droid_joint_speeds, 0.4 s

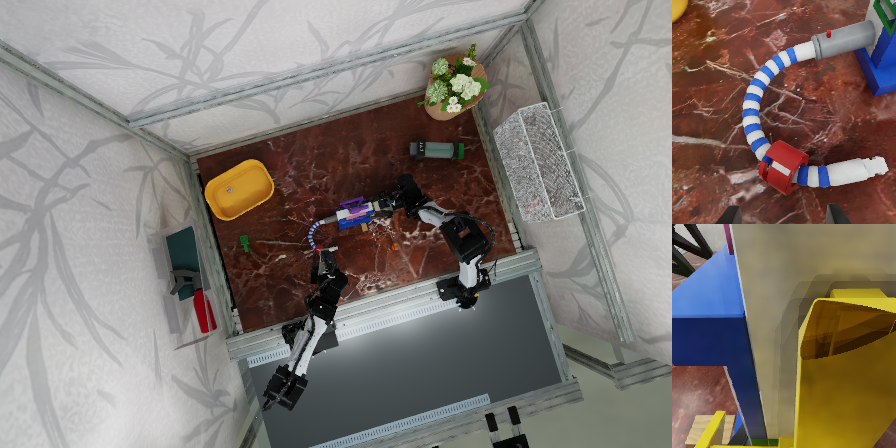R joints 18 126 60 27 -68 -38, 367 -26 52, 0 97 -24, 100 0 0, 41. L joints -44 61 21 -11 -29 -18, 242 187 81, 74 -3 -68, -19 -97 -17, 44. Camera 285 116 1378, 5 -1 -100, -27 -96 0

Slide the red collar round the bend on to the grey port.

[0.00, 0.00, 0.00, 0.00, 0.00, 0.00, 0.68, -0.14, 0.32, 0.21, -0.24, -0.24, -0.97, 0.53]
